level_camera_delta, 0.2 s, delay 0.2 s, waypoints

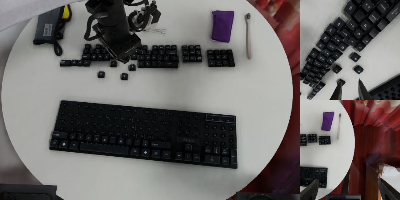R 349 240 243, -1 89 46, 100 3 -4, 92. L -78 469 337, 3 100 5, 62 2 -78, 24. Camera 535, -2 91 42, 100 2 0

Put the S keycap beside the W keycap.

R500500500500500500500 L526494508502540502499
